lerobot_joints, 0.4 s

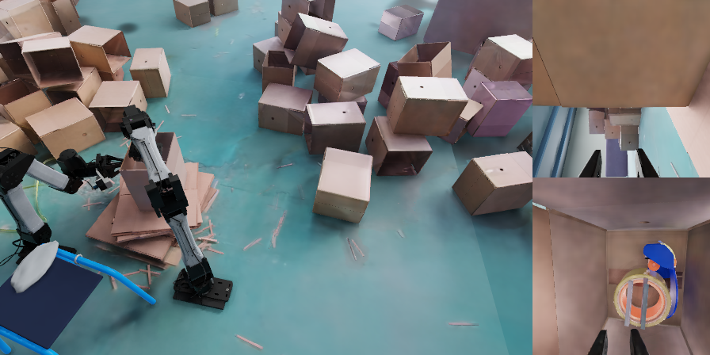R joints 41 113 130 -88 -2 29, 314 -30 268, 22 25 -94, 24 -95 -20, 19. L joints -5 101 31 70 58 90, 358 131 172, 44 -90 0, 0 0 -100, 28. Camera -362 -605 1079, 64 13 -76, 20 -98 1
{"right_j1.pos": 41.0, "right_j2.pos": 112.7, "right_j3.pos": 130.2, "right_j4.pos": -87.9, "right_j5.pos": -2.2, "right_j6.pos": 28.6, "right_grip.pos": 20, "left_j1.pos": -5.5, "left_j2.pos": 100.7, "left_j3.pos": 31.1, "left_j4.pos": 69.7, "left_j5.pos": 58.4, "left_j6.pos": 89.8, "left_grip.pos": 30}

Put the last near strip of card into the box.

{"right_j1.pos": 40.7, "right_j2.pos": 97.8, "right_j3.pos": 131.3, "right_j4.pos": -87.9, "right_j5.pos": -2.7, "right_j6.pos": 28.7, "right_grip.pos": 50, "left_j1.pos": -5.5, "left_j2.pos": 100.7, "left_j3.pos": 31.1, "left_j4.pos": 69.7, "left_j5.pos": 58.4, "left_j6.pos": 89.8, "left_grip.pos": 30}
